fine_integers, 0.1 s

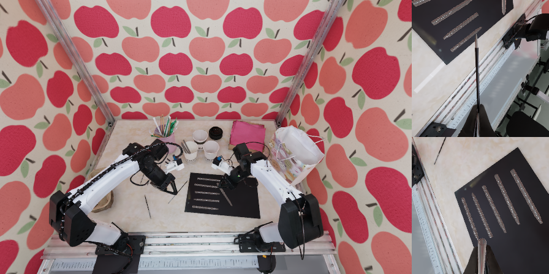R 215 -131 127, -9 60 -80, 77 -46 -43, 7. L 158 67 193, -33 -57 -76, -44 -62 65, 2. Camera -114 -48 890, 63 -2 -78, -1 -100 1
21509,-13087,12697,-22534,-11144,-2584,742,15790,6726,19257,23297,-7150,-2023,197

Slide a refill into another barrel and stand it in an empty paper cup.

23564,-7631,14480,-17944,-16314,-5440,0,15111,3353,23202,22871,-1352,-5315,0
